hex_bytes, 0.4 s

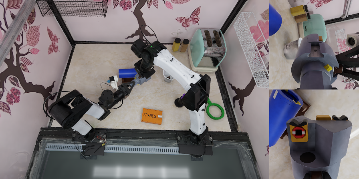R 26 681 444, -18 97 13, 65 22 -73, 14. L -26 723 406, 73 4 68, 18 -97 -15, 34. Camera 875, -2 89 46, 100 2 0

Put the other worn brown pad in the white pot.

7FA8127FB80980D7FDFD88028057FE801806804FFF
